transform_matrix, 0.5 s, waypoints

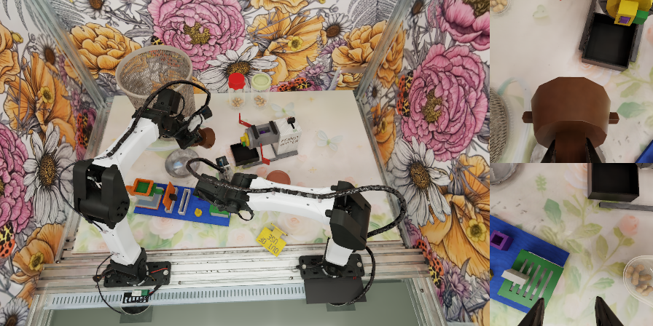R 210 2 141, 53 2 -85, 24 -96 12, 44. L 414 119 157, 32 -44 -84, -88 -47 -9, 22. Camera -155 -19 937, 51 -2 -86, -4 -100 0
right matrix: 0.815 0.237 0.528 0.210 0.267 -0.964 0.021 0.002 0.514 0.124 -0.849 0.141; gripper: 0.044
left matrix: 0.355 -0.877 0.324 0.414 -0.762 -0.473 -0.442 0.119 0.541 -0.090 -0.836 0.157; gripper: 0.022

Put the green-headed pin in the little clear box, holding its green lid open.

right matrix: 0.608 -0.169 0.776 0.185 -0.080 -0.985 -0.152 0.056 0.790 0.030 -0.612 0.106
left matrix: 0.304 -0.952 0.042 0.388 -0.949 -0.299 0.104 0.186 -0.086 -0.071 -0.994 0.125; gripper: 0.012
